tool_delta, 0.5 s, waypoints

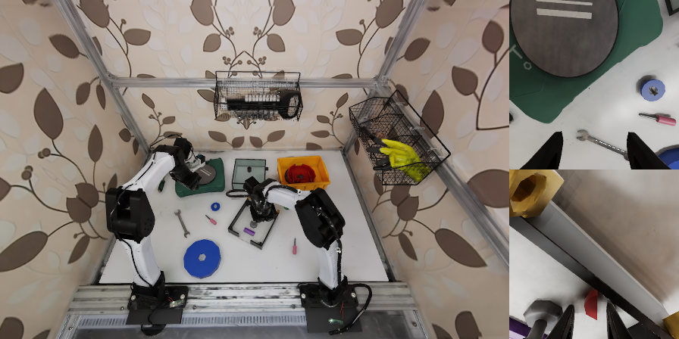R 36 863 415, -1 100 0, 97 1 26, 32. L -276 755 531, 6 99 16, 85 4 -52, 61. Camera 885, 0 78 63, 100 0 0

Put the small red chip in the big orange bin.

R500500500500500500499 L503590539494485529501
